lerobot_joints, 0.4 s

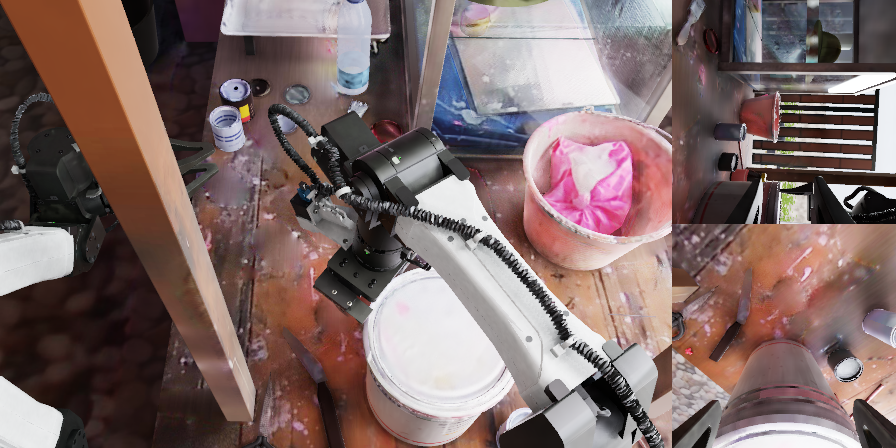R joints 47 116 122 -89 0 -19, 278 -15 212, 8 9 -99, 91 -41 4, 94. L joints 10 90 39 44 60 -85, 397 234 223, 64 -76 -6, 5 -3 100, 36. Camera -65 -57 865, 53 13 -84, 23 -97 0
{"right_j1.pos": 46.8, "right_j2.pos": 116.3, "right_j3.pos": 122.5, "right_j4.pos": -88.9, "right_j5.pos": 0.0, "right_j6.pos": -19.4, "right_grip.pos": 100, "left_j1.pos": 10.4, "left_j2.pos": 90.1, "left_j3.pos": 38.7, "left_j4.pos": 44.1, "left_j5.pos": 60.1, "left_j6.pos": -85.0, "left_grip.pos": 38}

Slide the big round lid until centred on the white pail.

{"right_j1.pos": 38.5, "right_j2.pos": 93.8, "right_j3.pos": 103.7, "right_j4.pos": -84.9, "right_j5.pos": 1.2, "right_j6.pos": -7.1, "right_grip.pos": 100, "left_j1.pos": 10.4, "left_j2.pos": 90.1, "left_j3.pos": 38.7, "left_j4.pos": 44.1, "left_j5.pos": 60.1, "left_j6.pos": -85.0, "left_grip.pos": 38}
